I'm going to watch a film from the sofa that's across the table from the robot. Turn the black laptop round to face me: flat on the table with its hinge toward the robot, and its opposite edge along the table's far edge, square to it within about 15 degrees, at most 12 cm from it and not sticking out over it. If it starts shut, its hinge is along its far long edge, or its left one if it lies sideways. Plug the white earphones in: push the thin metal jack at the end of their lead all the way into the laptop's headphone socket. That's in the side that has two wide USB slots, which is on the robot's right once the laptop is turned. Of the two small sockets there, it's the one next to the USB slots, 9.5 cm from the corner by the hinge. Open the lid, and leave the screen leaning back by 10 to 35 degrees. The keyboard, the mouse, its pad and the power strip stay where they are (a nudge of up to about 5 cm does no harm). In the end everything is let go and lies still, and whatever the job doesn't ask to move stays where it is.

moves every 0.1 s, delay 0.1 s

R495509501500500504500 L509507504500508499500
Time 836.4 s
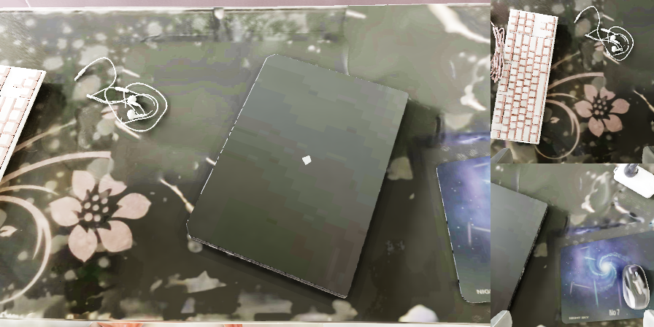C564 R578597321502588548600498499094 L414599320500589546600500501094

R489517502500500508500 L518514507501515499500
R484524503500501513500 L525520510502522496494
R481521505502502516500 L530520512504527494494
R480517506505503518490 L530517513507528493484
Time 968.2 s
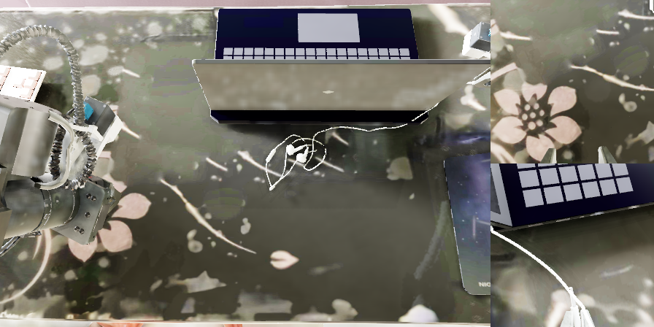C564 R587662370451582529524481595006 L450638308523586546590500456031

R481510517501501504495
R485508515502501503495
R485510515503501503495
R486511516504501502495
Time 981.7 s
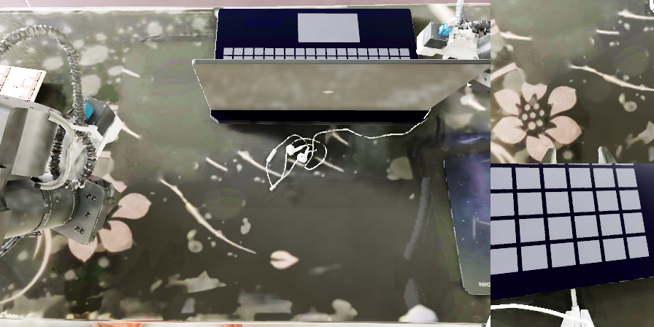C564 R573669377447582521512483598005 L450638308523586546590500456031

R501497498500501505500
R501497498500501505500
R501497498500501505500
R501496498500501505500
R501497498500501505500
R501496498500501505500
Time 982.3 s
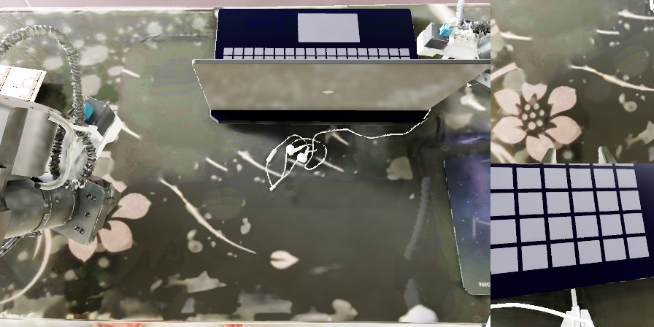C564 R573669376446582521512482598005 L450638308523586546590500456031

R501496498500501504500
R501496498500501504500
R501496498500501504500
R501496498500501504500
R501496498500502504500
R501496498500502503500
R501496498500502503500
R504496498500502503500
R507497498500501503500
R509496499500502503500
R507496498500502503500
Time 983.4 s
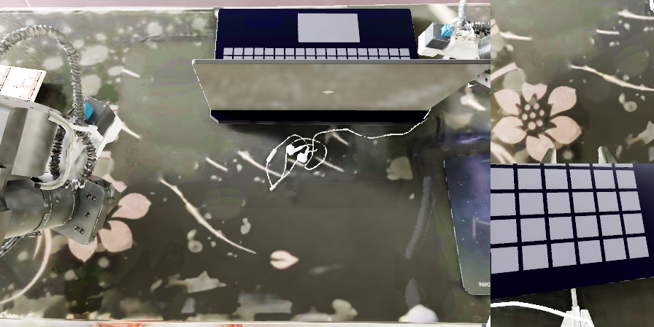C564 R573669376445581521512482598005 L450638308523586546590500456031

R505496498500502502500
R505496498
R506496499
R506496498
R506496498
R506496498
R506496499
R506496499
R505496499
R505496499
R505496499
R505496499
R505496499
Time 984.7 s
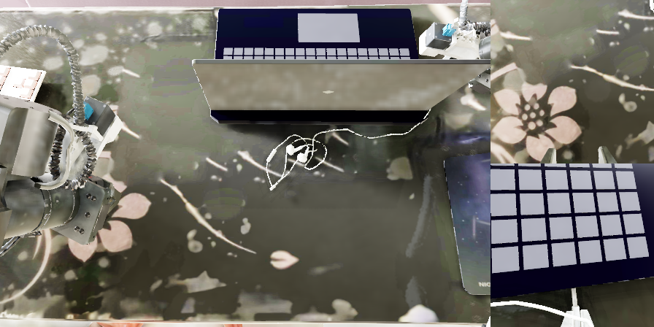C564 R573669376444580521512482598005 L450638308523586546590500456031

R505497499
R507499499
R507499499
R507499499
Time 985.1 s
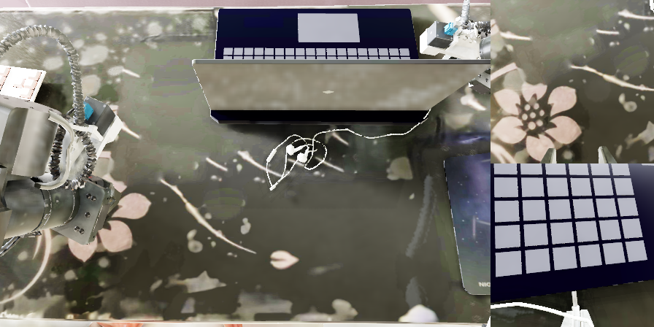C564 R573669376442579521513483598005 L450638308523586546590500456031

R500499499500500500500
R494499499500499501500
R488497499500498503500
R482496498499497504500
R476495497499497506500
R471494496499496507500
R469493496499496508500
R463492495499496509500
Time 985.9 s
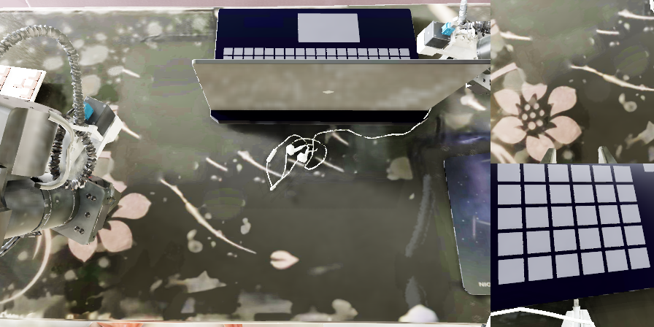C564 R571669376441578520512483598005 L450638308523586546590500456031

R461491494499495510500
R458491494498495511500
R457491494498495511500
R456491493498495511500
R456491493498494511500
R457491493499494511500
R465492495499495508500
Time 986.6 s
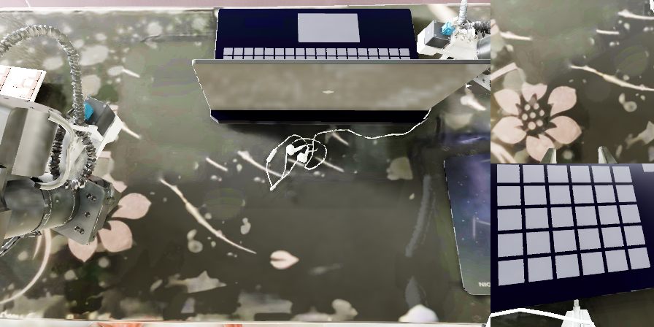C564 R571669376441578521513484598005 L450638308523586546590500456031

R471494496500496506500
R475495497500497505500
R479496498500497503500
R482496498500498503500
R484497499501498502500
R487497499501498501500
R490498500501499500500
R493498500
R493499500501499499500
R493499501
R493499501
R493498501
R493498501
R493498501
R493498501
R493498501
R493499501
R494499500
R494499500
R494499501
R494499501
R494498501
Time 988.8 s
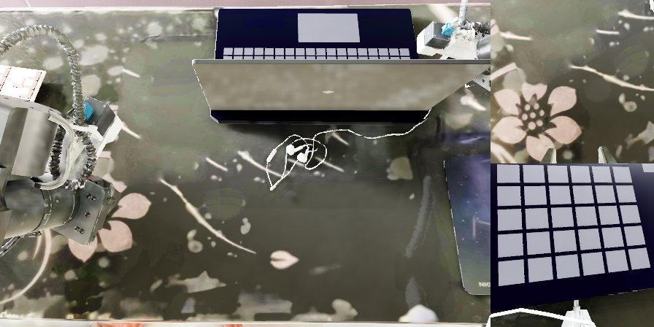C564 R571669376441578521513483598005 L450638308523586546590500456031

R495498501500493499500
R496498501500487498500
R492497500500488499500
R488497499500490502500
R483496498501493504500
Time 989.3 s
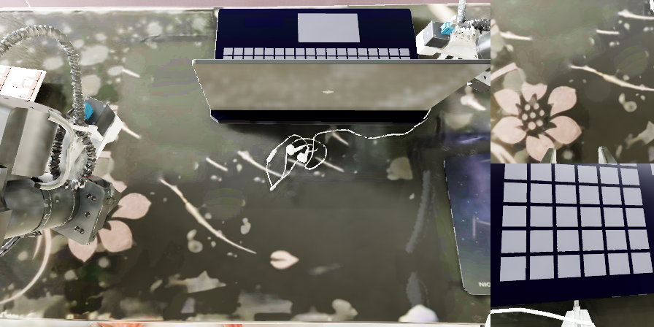C564 R571668376441579516505484599004 L450638308523586546590500456031

R478495498500494506500
R475493496499495508500
R469491495498495509500
R465490494498494511500
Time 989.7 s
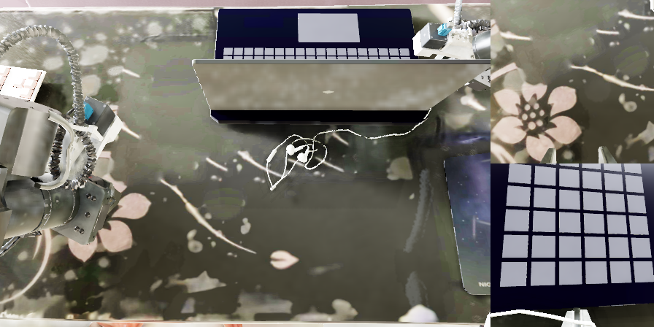C564 R570669376441579515503483599004 L450638308523586546590500456031

R460489494498494512500
R457488493497493513500
R454488492497493514500
R454488492497493514500
R454488492497493514500
R454488492497493514500
R454488492497493514500
R462490494498494512500
R469492495498495509500
R473493496498496508500
R477494497499496507500
R480495497499496506500
R482495498499497505500
R485496498499497504500
R488497499499497503500
R490497499500498502500
R492498499
R491498499
R491498499
R491498499
R491498499
R491498499
R491498499
R491498499
R491498499
R491498499
R491498499
R491498499
R491498499
R491498499
R495498499500499501514
R499499500500499500507
R499500499500499500516
R499500496498499500510
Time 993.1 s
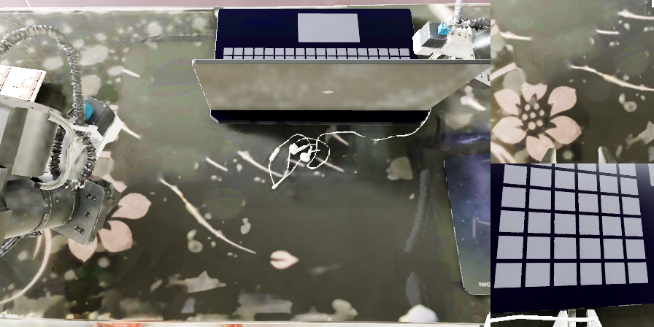C564 R570668377441579517503481598016 L450638308523586546590500456031

R499500495498499500507
R499501493496499500500
R499501492496499500500
R499501492496499500500
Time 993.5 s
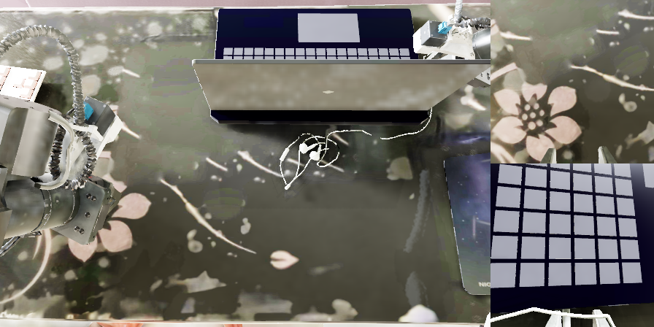C564 R570668378441578518503480598023 L450638308523586546590500456031

R503496491496499500500
R506491491496499499500
R510487490496499500500
R513483490496500499500
R523483493498501497500
